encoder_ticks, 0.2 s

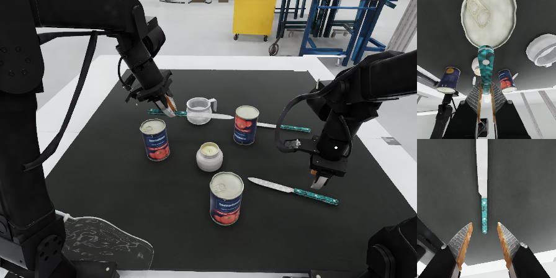R joints 10 86 49 -52 0 -64, 230 -248 73, 0 0 -100, 95 -31 0, 43. L joints -16 110 96 -68 23 -101, 362 116 172, 1 -40 -91, 99 -10 5, 12. Camera -123 -1 491, 76 3 -65, 4 -100 0
2164,3029,2605,1453,2045,1323,43,1868,3298,3141,1275,2311,899,12

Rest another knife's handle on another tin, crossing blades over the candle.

2164,3029,2605,1453,2045,1323,42,1868,3285,3145,1285,2298,896,0
